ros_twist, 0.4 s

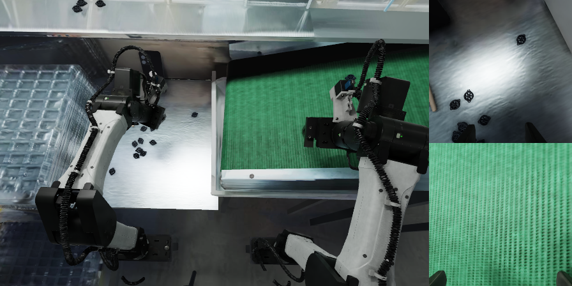R 276 -277 312, 49 0 -87, -1 -100 -1, 94. L 396 185 171, 44 -21 -87, -42 -91 0, 42. Camera 7 -5 843, 40 0 -92, 2 -100 1

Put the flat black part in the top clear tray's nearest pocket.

right_twist: {linear: {x: 0.000, y: 0.000, z: 0.000}, angular: {x: 0.00, y: 0.00, z: 0.00}}
right_gripper: {position: 0.094}
left_twist: {linear: {x: 0.062, y: -0.052, z: -0.084}, angular: {x: -0.02, y: -0.03, z: -0.28}}
left_gripper: {position: 0.037}
